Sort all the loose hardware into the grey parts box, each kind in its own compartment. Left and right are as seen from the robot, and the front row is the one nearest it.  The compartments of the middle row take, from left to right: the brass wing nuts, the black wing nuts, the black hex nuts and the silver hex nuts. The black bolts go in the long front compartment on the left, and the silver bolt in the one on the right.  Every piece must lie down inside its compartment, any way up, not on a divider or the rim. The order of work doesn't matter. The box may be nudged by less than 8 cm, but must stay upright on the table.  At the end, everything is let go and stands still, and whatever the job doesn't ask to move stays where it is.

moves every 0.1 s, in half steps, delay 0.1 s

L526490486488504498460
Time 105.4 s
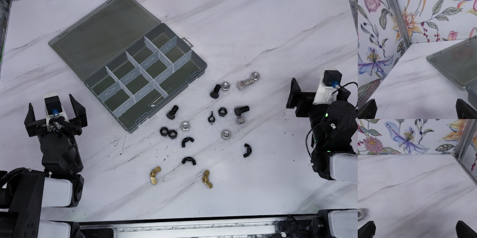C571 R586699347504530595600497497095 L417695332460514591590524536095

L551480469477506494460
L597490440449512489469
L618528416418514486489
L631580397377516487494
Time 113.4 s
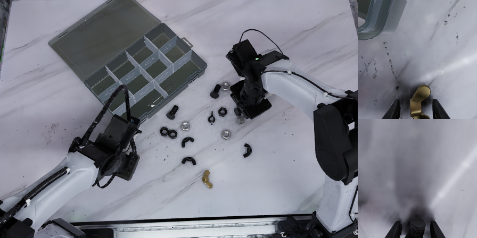C571 R545722336500600501552501415016 L462722298507598519593500462040

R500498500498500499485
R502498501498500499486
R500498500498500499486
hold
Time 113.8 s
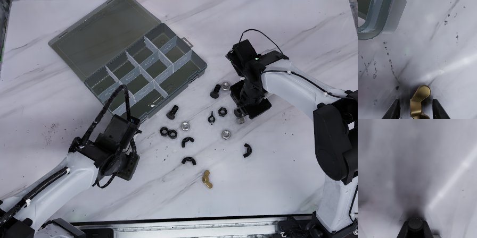C571 R545722336500600500552500415015 L462722298507598519593500462040

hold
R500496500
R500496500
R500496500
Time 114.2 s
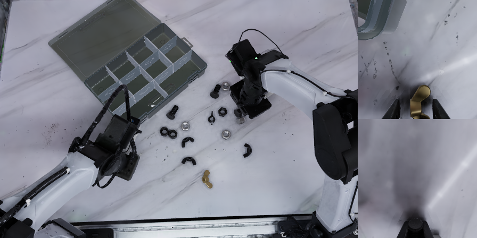C571 R545722335500600499552499415015 L462722298507598519593500462040

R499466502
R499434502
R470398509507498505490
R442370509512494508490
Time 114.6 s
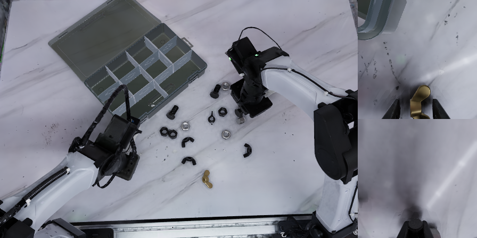C571 R544718336501600498552497415015 L462722298507598519593500462040

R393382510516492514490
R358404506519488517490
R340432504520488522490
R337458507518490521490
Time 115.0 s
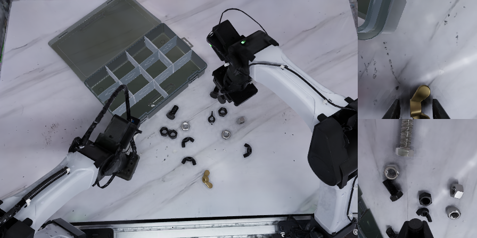C571 R524701339493599509559511420015 L462722298507598519593500462040

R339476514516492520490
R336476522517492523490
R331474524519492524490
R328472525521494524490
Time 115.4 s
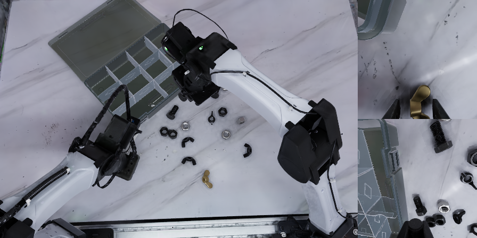C571 R494699341483597516564524427015 L462722298507598519593500462040

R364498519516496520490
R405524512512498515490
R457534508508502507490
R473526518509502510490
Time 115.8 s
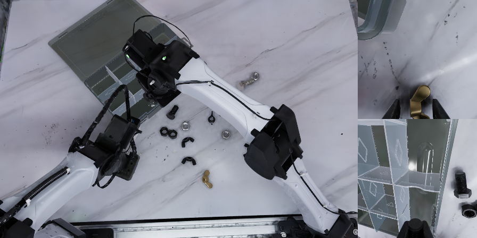C571 R481705340479596517565527429015 L462722298507598519593500462040

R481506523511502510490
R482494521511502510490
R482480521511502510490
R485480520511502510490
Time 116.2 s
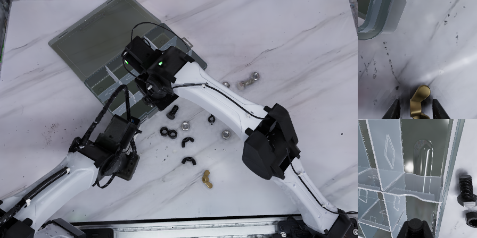C571 R480707340478596517565527429015 L462722298507598519593500462040

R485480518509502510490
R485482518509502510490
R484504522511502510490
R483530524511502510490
